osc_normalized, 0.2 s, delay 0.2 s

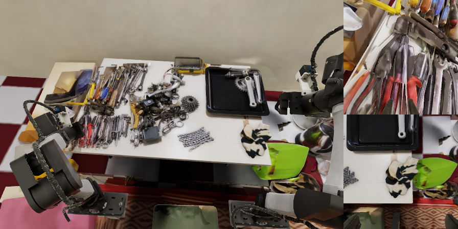R 275 -346 305, 45 1 -89, 0 -100 -1, 93. L 287 440 62, 70 1 -71, 29 -92 27, 17. Camera -122 21 842, 54 3 -84, 6 -100 1

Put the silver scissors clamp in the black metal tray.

[0.000, 0.000, 0.000, 0.000, 0.000, 0.000, -1.00, 0.000, 0.000, 0.000, 0.003, 0.000, -0.003, 0.63]
